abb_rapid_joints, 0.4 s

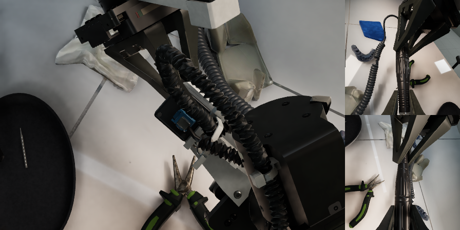R joints 57 78 38 -8 9 -27, 213 -28 104, 49 48 -73, 87 -27 41, 22. L joints -23 116 74 -61 62 84, 241 48 97, -44 -77 -46, -89 32 33, 15. Camera -24 -77 753, 34 17 -93, 47 -88 1
T_ROB_R: MoveAbsJ [57.1,77.6,38.3,-8.4,8.6,-27.1], vmax, fine, tool0;
T_ROB_R: g_MoveTo 22.5;
T_ROB_L: MoveAbsJ [-22.6,116.5,74.1,-61.3,62.1,84.2], vmax, fine, tool0;
T_ROB_L: g_MoveTo 15.3;

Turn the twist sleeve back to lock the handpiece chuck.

T_ROB_R: MoveAbsJ [55.8,77.0,40.6,-12.8,4.6,-23.0], vmax, fine, tool0;
T_ROB_R: g_MoveTo 0.0;
T_ROB_L: MoveAbsJ [-22.5,116.2,73.8,-62.5,63.1,83.9], vmax, fine, tool0;
T_ROB_L: g_MoveTo 0.0;
